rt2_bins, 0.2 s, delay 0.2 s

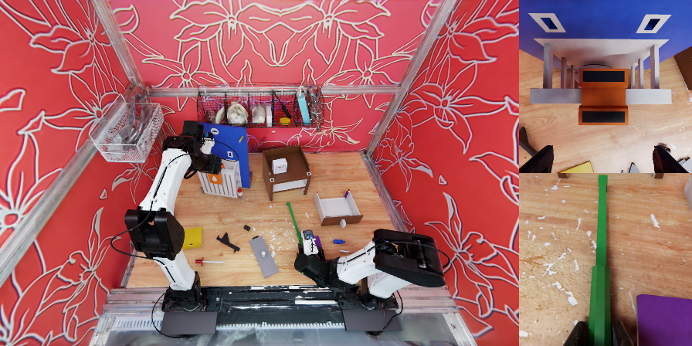R 191 -109 13, 82 17 -55, 20 -98 0, 23. L 407 262 258, 46 -10 -88, -20 -98 1, 78. Camera -153 63 862, 66 0 -75, -1 -100 -1

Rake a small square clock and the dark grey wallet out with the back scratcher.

0 128 128 128 128 127 128 157 128 128 128 128 128 128 40
